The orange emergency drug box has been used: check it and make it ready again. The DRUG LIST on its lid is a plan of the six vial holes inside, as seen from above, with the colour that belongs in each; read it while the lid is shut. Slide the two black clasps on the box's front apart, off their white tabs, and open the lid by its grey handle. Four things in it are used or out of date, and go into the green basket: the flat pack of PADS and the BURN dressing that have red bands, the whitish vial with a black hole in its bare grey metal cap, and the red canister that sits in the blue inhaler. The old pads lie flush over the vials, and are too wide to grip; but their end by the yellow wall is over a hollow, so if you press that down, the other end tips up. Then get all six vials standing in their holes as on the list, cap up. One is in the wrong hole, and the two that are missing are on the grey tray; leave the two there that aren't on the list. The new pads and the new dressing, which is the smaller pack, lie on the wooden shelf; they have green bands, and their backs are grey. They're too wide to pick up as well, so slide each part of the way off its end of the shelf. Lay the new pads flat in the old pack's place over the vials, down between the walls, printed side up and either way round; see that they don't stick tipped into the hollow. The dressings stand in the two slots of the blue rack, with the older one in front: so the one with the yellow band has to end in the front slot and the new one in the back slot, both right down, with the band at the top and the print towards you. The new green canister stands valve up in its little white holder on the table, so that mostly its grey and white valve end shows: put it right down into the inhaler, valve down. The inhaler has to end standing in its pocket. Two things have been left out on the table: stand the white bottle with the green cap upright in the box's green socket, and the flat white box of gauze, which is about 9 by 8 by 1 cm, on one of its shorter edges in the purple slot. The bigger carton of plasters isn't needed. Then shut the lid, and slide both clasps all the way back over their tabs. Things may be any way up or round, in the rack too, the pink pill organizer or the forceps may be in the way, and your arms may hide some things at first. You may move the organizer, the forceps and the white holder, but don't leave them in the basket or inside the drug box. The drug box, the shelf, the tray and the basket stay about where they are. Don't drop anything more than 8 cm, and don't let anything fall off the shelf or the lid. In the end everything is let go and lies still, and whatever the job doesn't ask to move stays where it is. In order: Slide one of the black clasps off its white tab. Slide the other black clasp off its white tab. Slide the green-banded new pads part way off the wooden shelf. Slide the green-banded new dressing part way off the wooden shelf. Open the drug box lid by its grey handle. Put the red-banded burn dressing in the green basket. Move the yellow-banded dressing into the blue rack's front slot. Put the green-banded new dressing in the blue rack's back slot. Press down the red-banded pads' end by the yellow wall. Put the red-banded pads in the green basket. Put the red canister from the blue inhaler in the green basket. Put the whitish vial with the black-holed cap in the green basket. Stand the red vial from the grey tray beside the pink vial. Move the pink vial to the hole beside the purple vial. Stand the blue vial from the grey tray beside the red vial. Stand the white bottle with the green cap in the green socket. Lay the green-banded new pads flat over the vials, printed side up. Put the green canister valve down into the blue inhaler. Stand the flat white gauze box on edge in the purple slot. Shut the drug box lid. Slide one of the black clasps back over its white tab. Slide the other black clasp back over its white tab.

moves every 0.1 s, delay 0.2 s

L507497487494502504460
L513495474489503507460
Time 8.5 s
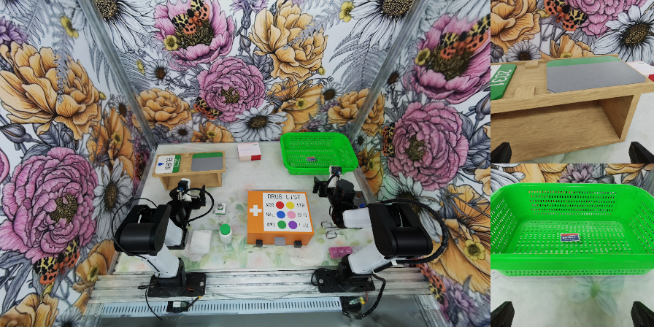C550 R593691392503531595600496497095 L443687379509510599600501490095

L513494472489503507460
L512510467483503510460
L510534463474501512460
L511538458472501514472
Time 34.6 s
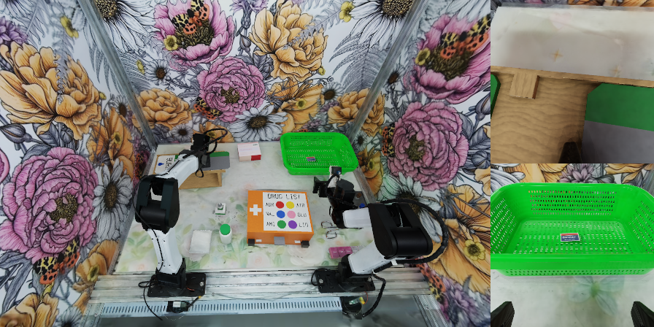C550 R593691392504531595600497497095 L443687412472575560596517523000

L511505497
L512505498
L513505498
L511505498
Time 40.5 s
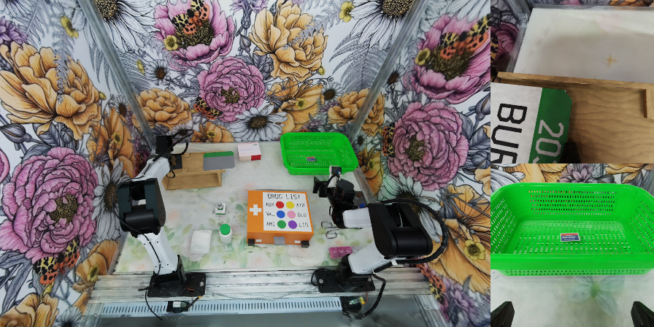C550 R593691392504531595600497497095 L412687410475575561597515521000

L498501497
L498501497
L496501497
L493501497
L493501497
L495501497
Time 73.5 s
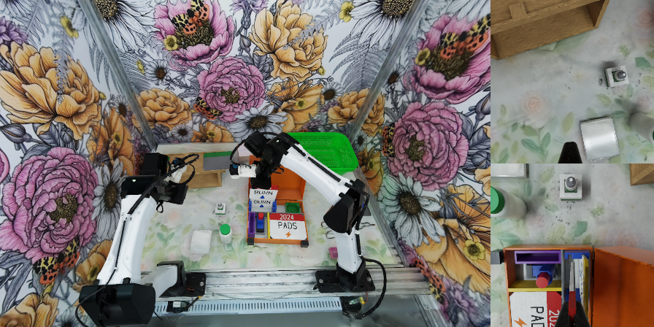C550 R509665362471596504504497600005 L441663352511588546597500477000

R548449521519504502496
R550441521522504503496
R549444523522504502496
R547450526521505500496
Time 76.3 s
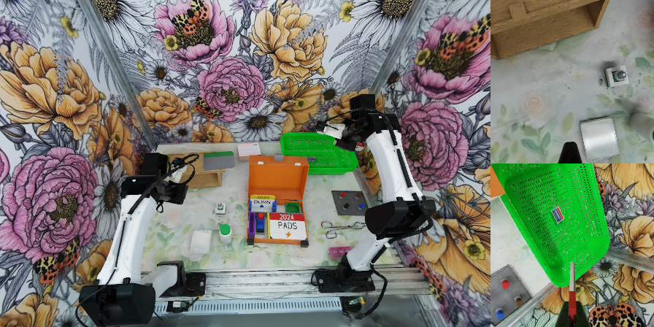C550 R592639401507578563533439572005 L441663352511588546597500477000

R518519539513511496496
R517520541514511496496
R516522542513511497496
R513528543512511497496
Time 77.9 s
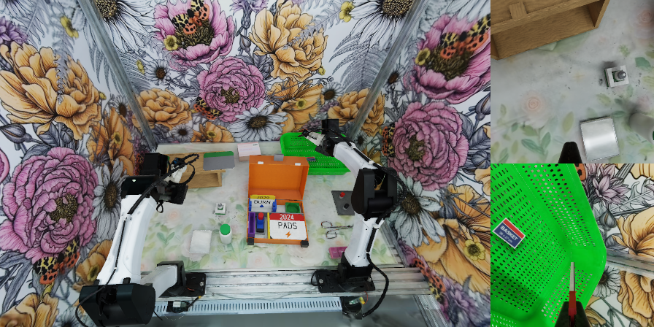C550 R597678434528565571541425552005 L441663352511588546597500477000

R498535528507507498496
R500537529506506498496
R504531528506505499496
R507521526507504499496
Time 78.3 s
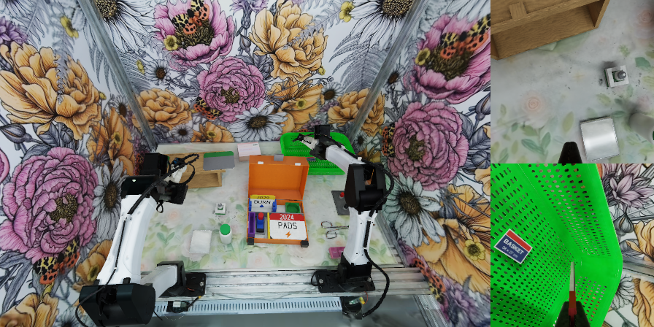C550 R595690439531565570542425551005 L441663352511588546597500477000

R507508521508504499496
R506506518508503499496
R508508516506503499496
R509510515505503499496
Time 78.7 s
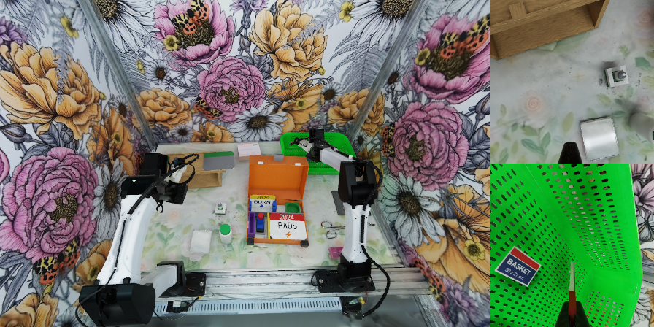C550 R595697444531564571542424550005 L441663352511588546597500477000

R509512514504503499496
R510512512504503499496
R509510512504503499496
R509509511504503499496
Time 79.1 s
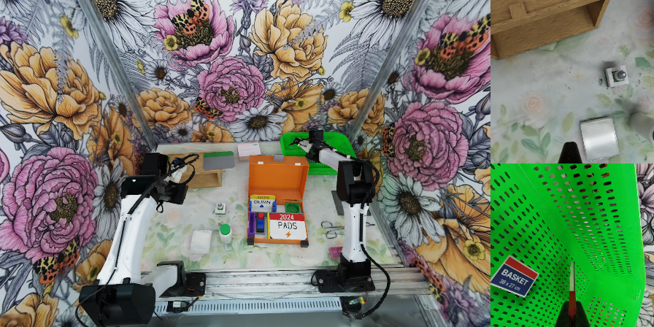C550 R596700446531563571542424549005 L441663352511588546597500477000

R508509511504503499496
R508507510504503499496
R507506509504502499496
R507504508504502499496
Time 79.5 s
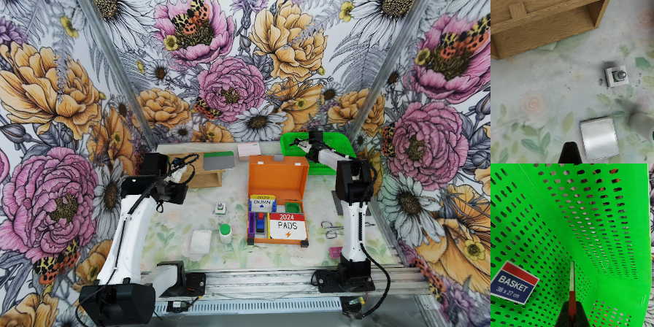C550 R596702447531563571542424549005 L441663352511588546597500477000

R507503507504502499496
R507503507504502499496
R506504506503502499496
R505504505502502499496
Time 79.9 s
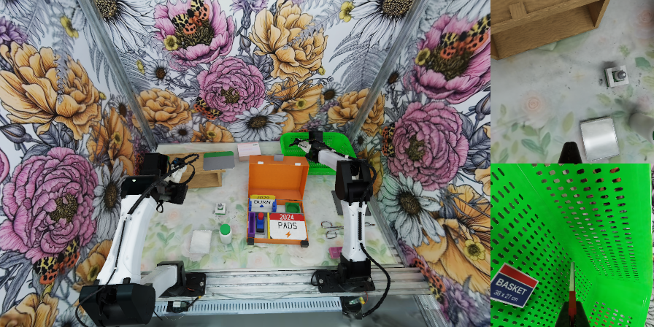C550 R597702448532562572542423548005 L441663352511588546597500477000

R504502503
R503498502
R502497501
R501498500
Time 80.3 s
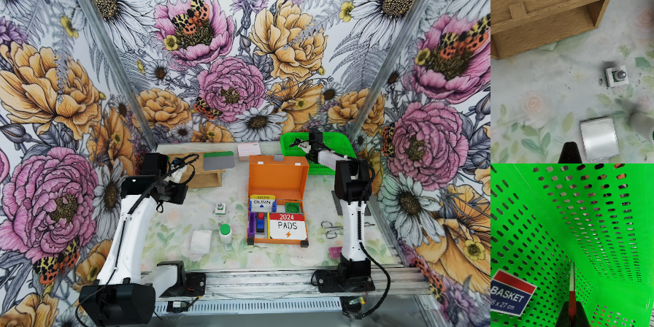C550 R597704449533561572543422547005 L441663352511588546597500477000

hold
hold
hold
hold
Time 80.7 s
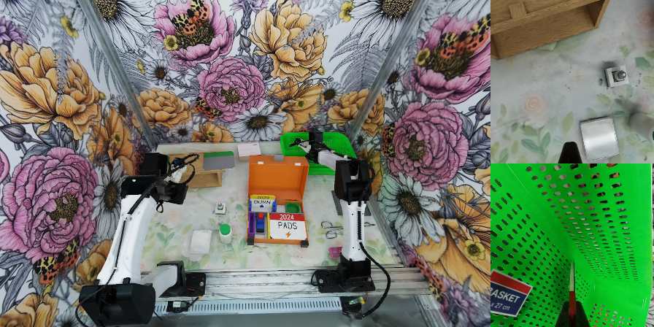C550 R598703449533561572543422546005 L441663352511588546597500477000

R500500500500500500532 L500500500500500500540
R500500500500500500532 L499500500500500500540
R500500500500500500522 L499500500500500500528
hold
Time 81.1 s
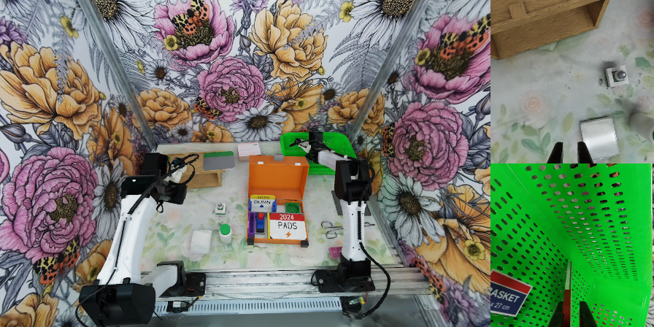C550 R598703449534560572542422546035 L441663352511588546597500477038

hold
hold
hold
hold
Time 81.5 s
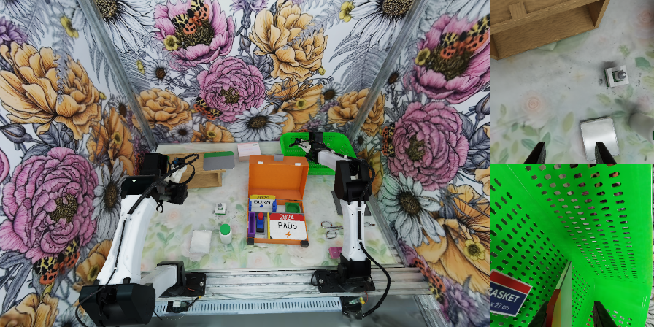C550 R598703449534560572542422546035 L441663352511588546597500477041

R500500499 L500498502501501501500
R500501499 L499497505502502502500
R497491492499500500500 L491502510507504508500
R495481485 L482507514512507513500
R492471478 L475512517515509518500
R491460473498501500500 L470510519517509521500
R487451473498500501500 L469505523520510522500
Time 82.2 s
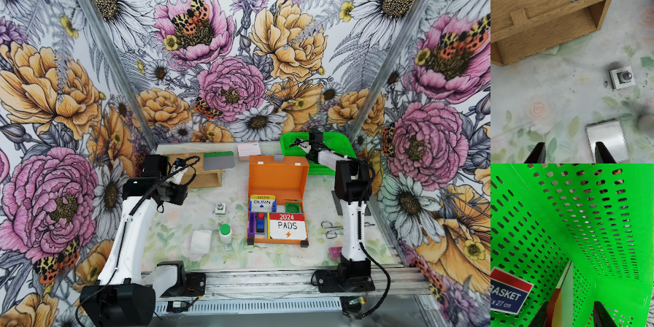C550 R598703447534562571542423547035 L439667353508586550596508472041

R483451472497499501500 L468503525521511523500
R480456469493496501500 L470501524520510522500
R478461468489494502500 L473498524519509521500
R478464470488493502500 L476495523518509519500
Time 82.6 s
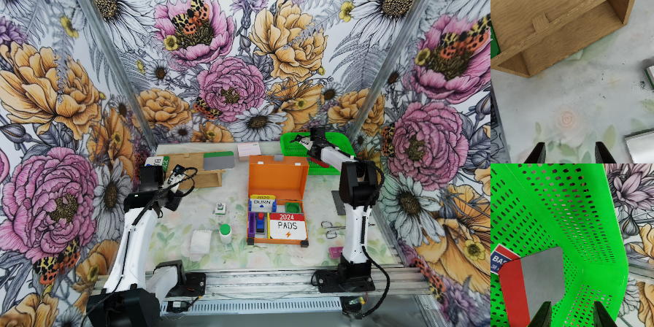C550 R595689442533562571542423548035 L430672357497579561589530466041

R476460471489492503500 L476494521517508518500
R474458469490491504500 L477494520517508517500
R472456466491491504500 L479494519517508516500
R477466472493492503500 L486492516514507512500
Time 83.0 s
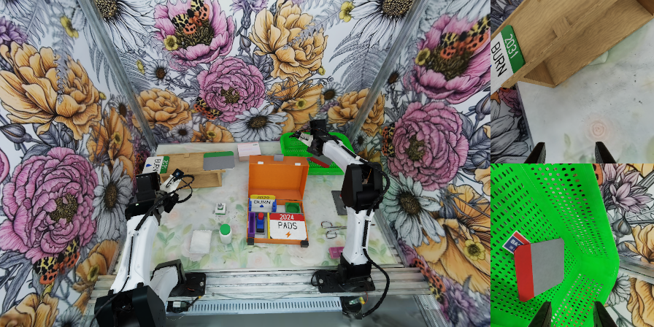C550 R590679436530569566540428556035 L423675361490570570580548464041

R476469469493492503500 L486490516514507512500
R474471467492492503500 L485489516515508513500
R471467463491491504500 L482494516515508514500
R476469469494493504500 L487495513512507512500
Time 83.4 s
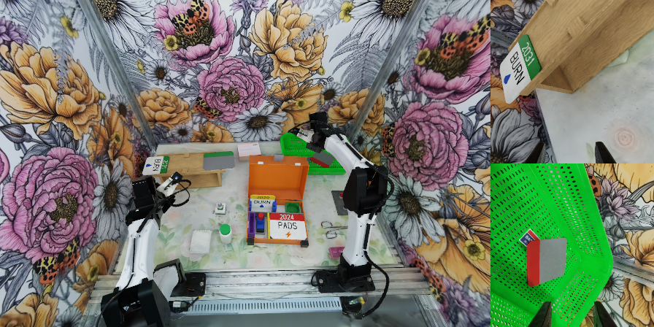C550 R585671430525573564538432563035 L418676364487562577572560465041

R476468465494493504500 L488493515513507512500
R476471461493493505500 L486492516514508513500
R471470458492492505500 L481496515515507515500
R475474464494493505500 L486494512512506512500
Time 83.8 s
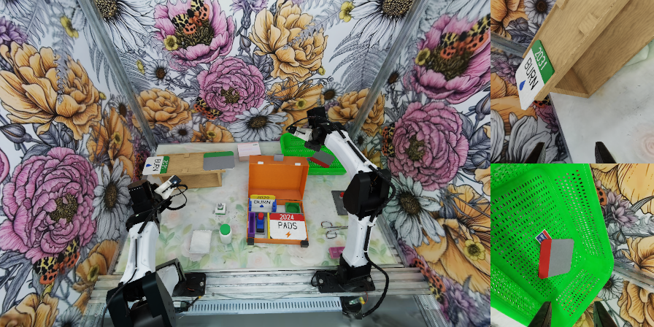C550 R578663424520576561535436568035 L414677367485554583563570466041

R475475462494493505500 L487491513513507513500
R475478458493493506500 L486488515515508514500
R471476454492493506500 L482493515515508515500
R476479462494494506500 L488494511512507512500
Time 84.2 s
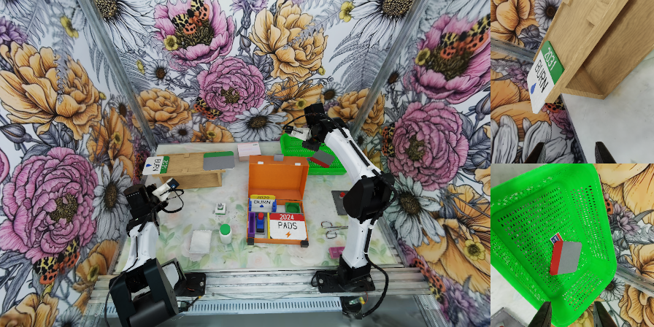C550 R571658416515580559533440573035 L409679370484545588554579470041

R476480460494494506500 L488490512513507514500
R476483456492493506500 L487487512515508515500
R471483452491492507500 L482493512515508516500
R475484460493493506500 L488493509512506513500
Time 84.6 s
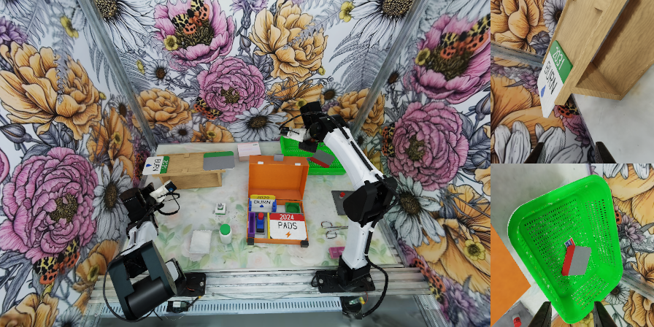C550 R564653408509583555530445578035 L404681373485536592544586473041

R475487458493493507500 L489489509513507514500
R475490455492493507500 L488487510515508515500
R471491451491492508500 L483493510515508516500
R477493458492493507500 L489494507511506513500
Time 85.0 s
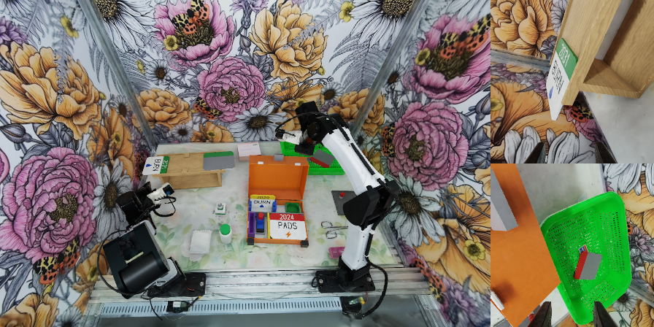C550 R556650400501586552527450582035 L399682375487527595533592478041

R477500458491493507500 L491489507513507514500
R476506457489493508500 L489487508514507516500
R472510452488491508500 L483495509514507516500
R469515451487489509500 L481495511514507517500
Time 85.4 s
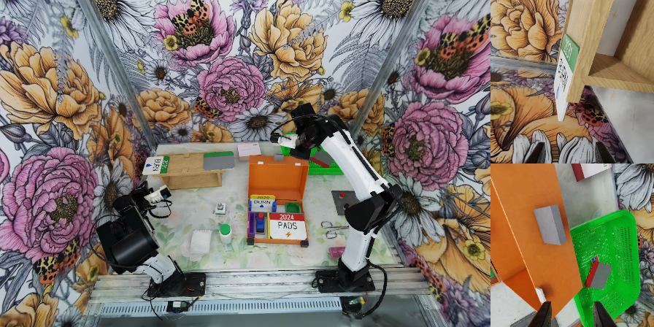C550 R549650392493588547524455586035 L395685377490519598523596483041

R471520452487489510500 L480487513516507519500
R474522456487490510500 L481484513517507520500
R476527463488491510500 L487487515512505515500
R478530467488491511500 L492491517508503509500
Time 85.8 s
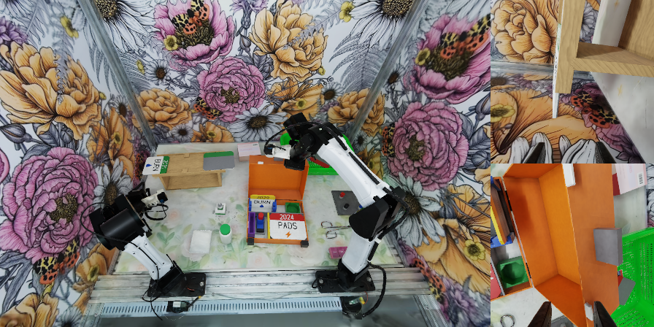C550 R541657380485592535517467593035 L388689381493510599511599491041

R480534470488491510500 L495494520504501505500
R485520476491493509500 L496497515502500502500
R486520481492493509500 L499501509
R488521483493493509500 L499502503
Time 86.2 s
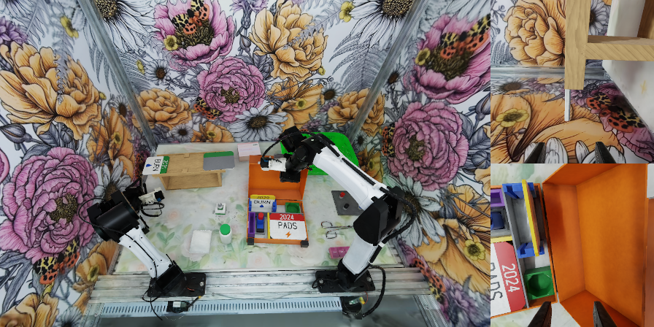C550 R537669373478595523513480597035 L386687386496503600503600497041

R491527482492492507500 L498503501500499500500
R493524482492493506500 L499503501
R494513486494494506500 L499503501
R495511488495495505500 L499501501
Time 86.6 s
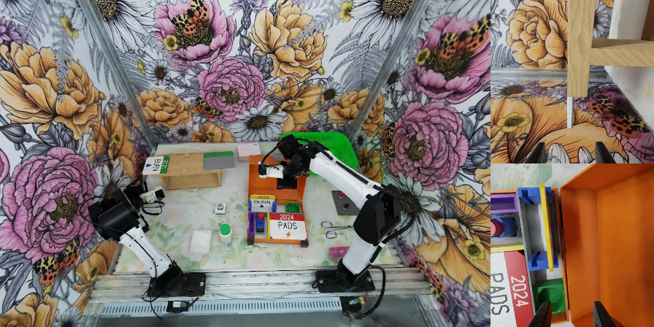C550 R534678371473595517510486598035 L386687386496504600503600497041

R496512488495496504500
R497514487495497503500 L499498501
R497514487495497502500
R497513487495497502500
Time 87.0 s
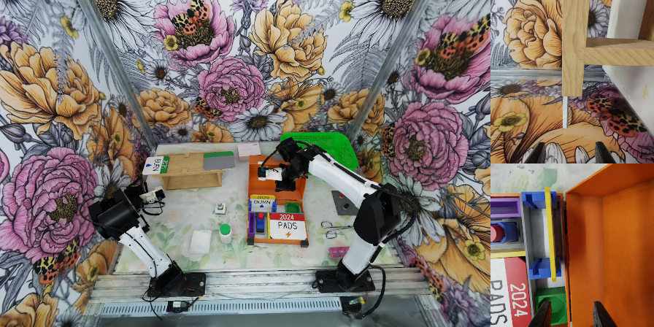C550 R533681371470594515508486599035 L386688386495504600504600496041

R497512487495498502500
R497514486494498501500
R497513486494498501500
R498511486494498501500
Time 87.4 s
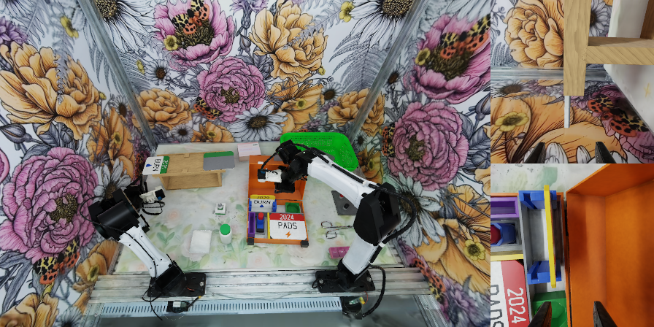C550 R533683371470594516508486599035 L385687387495503600503600497041

R499510486494498501500
R499509485494498501500
R499508485494498501500
R500508485494498501500
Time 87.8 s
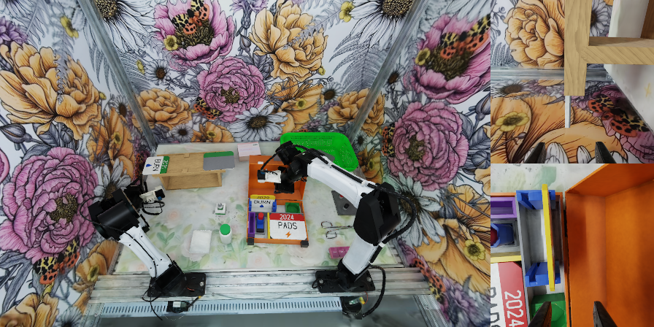C550 R532684372469594516508486599035 L385687387495503600503600497041

R500507485494498501500
R500505487494498500500
R499501490496498500500
R499500493
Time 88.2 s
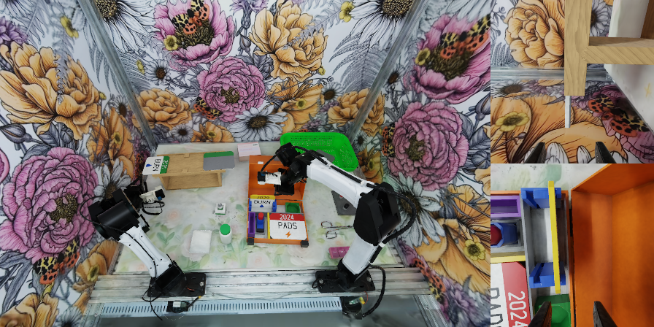C550 R532686370469594513508489599035 L385687387495503600503600497041

R499499496
R500499498
hold
hold
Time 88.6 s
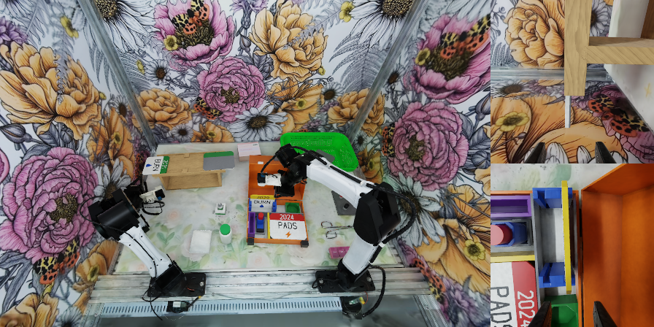C550 R532686368469595510507492599035 L385687387495503600503600497041

R500498501
R500498502
R500498502
R499498502
R500498502
R500498502
R500499502
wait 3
R499503501500500500495
R498505501499500499495
R497507501
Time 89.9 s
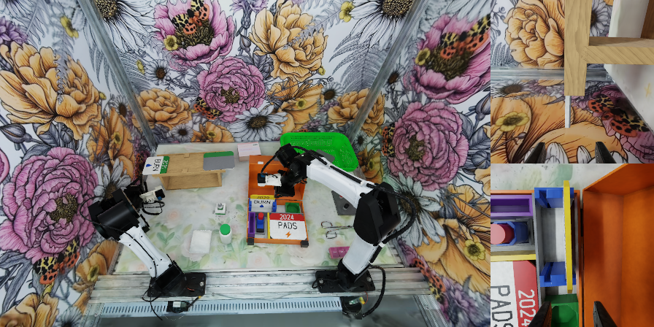C550 R532686368469595510506492599033 L385687387495503600503600497041

R496509501498500499500
R496512501497499498500
R496512501497500498500
R497513501497500498500
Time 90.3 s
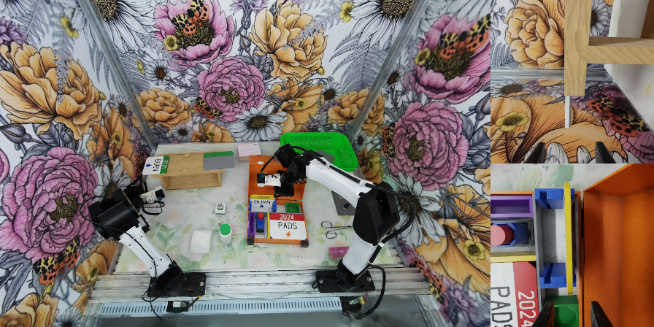C550 R532687368469595509506492600031 L385687387495503600503600497041

R497513499497500498500
R498512500497500498500
R497513500497500498500
R497513500497500498500
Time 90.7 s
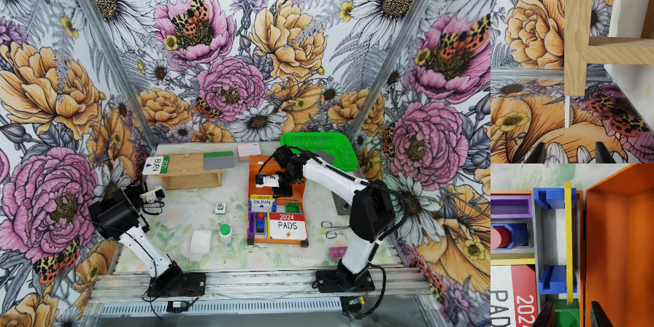C550 R531689368471595507505495600031 L385687387495503600503600497041

R498512500497500498500
R497512500497500498500
R497513501497500498500
R498512500497500498500
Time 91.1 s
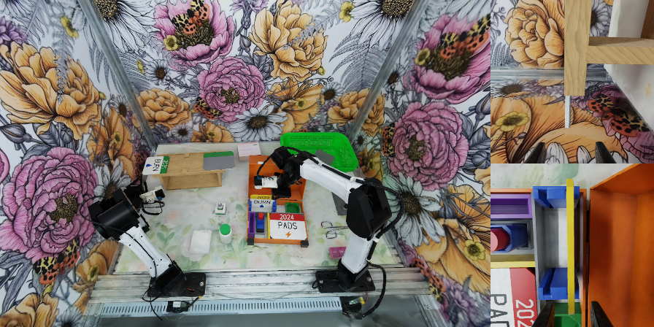C550 R530692368472596505505496600031 L385687387495503600503600497041

R498513499497500498500
R498513499497500498500
R497513499497500498500
R498511500
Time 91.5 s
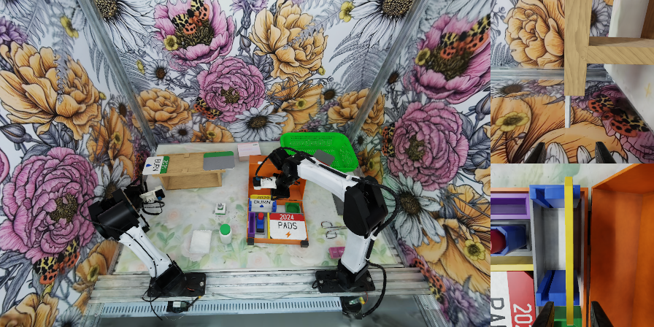C550 R530694368473596503504498600031 L385687387495503600503600497041

R499508500
R499505500
R499505500
R500505500
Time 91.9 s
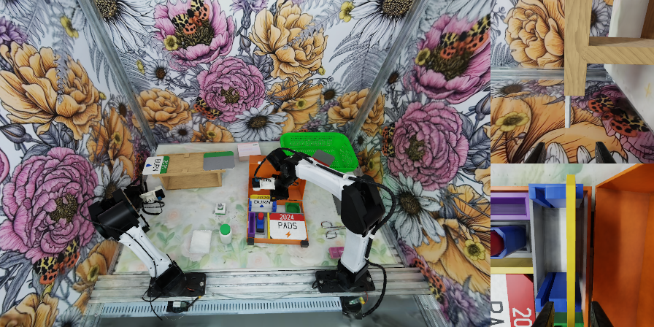C550 R529695368474596502504499600031 L385687387495503600503600497041

R500506499
R500505500
R500504500
R500502500
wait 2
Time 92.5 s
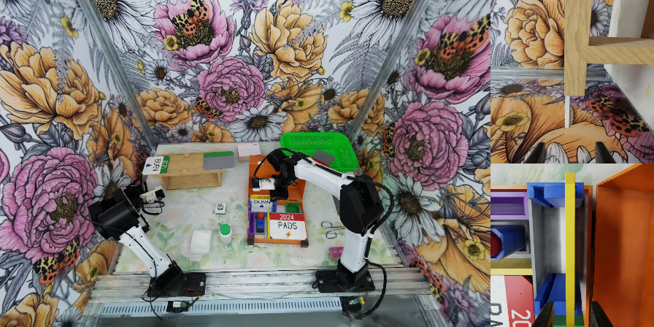C550 R529697368474597501504500600031 L385687387495503600503600497041

hold
R500500500501500500469
R500500500501500500469
R500500500500500500488
hold
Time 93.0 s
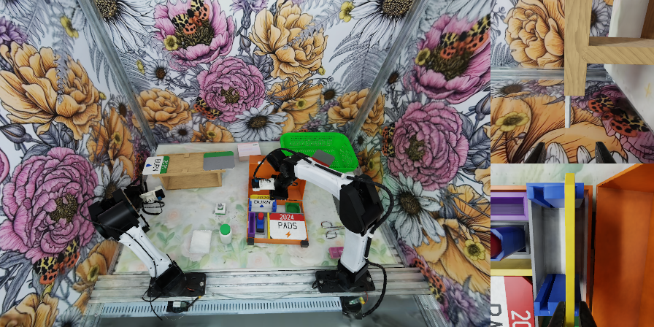C550 R529697368474597501504500600005 L385687387495503600503600497041

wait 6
R501497499
R502494498
R502493498
R501490499
R501487499
R501486499
R501485499
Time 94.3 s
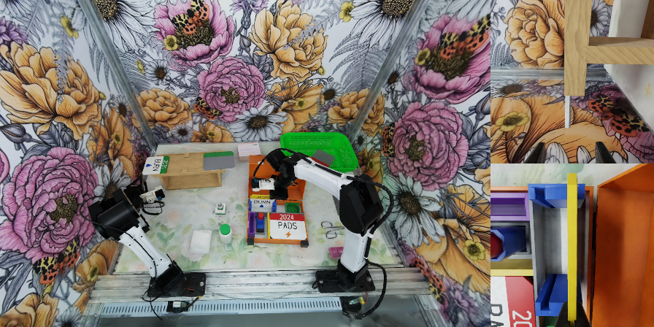C550 R529696368474597500504500600005 L385687387495503600503600497041

R501484498
R500484499
R500483499
R501483498
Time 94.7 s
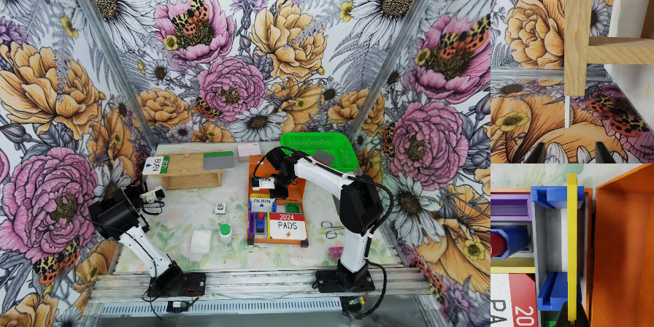C550 R529694368475597500504501600005 L385687387495503600503600497041

R501484498
R501483498
R501482499
R501482499
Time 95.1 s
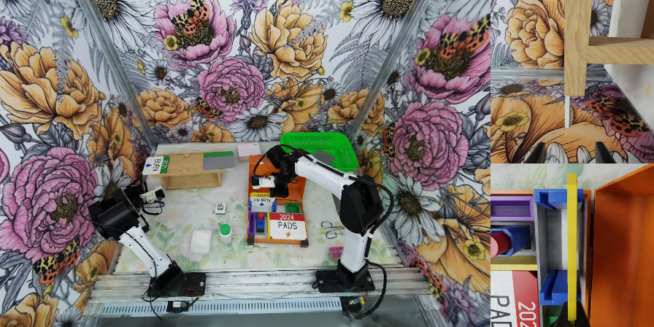C550 R529692368475597500504501600005 L385687387495503600503600497041

R501482498
R501482498
R501482498
R501481499
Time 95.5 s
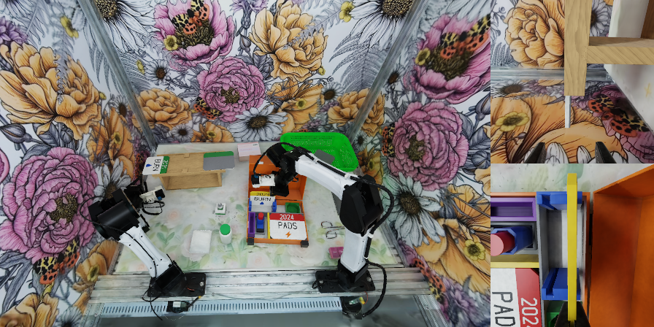C550 R529690368475597500504501600005 L385687387495503600503600497041

R500481499
R500482500
R500485500
R500489500
